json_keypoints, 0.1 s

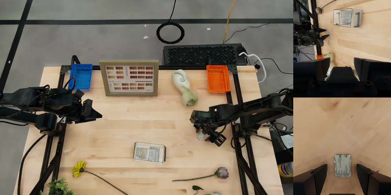R -23 -265 14, -18 15 -97, 72 69 -2, 46. L -12 203 255, -4 -75 -66, 2 66 -75, 45. Camera -275 -10 1047, 40 2 -91, 1 -100 -1
{"right": {"points": [-1.8, -283.0, 130.4, -47.0, -287.5, 14.5, 0.9, -241.8, 13.0]}, "left": {"points": [-7.6, 293.6, 334.1, -11.2, 224.8, 230.6, -12.7, 181.9, 279.7]}}

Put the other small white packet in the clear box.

{"right": {"points": [-1.8, -283.0, 130.4, -31.0, -272.3, 14.0, -15.1, -257.1, 13.5]}, "left": {"points": [-7.5, 293.4, 334.2, -11.0, 224.8, 230.5, -12.5, 181.7, 279.7]}}
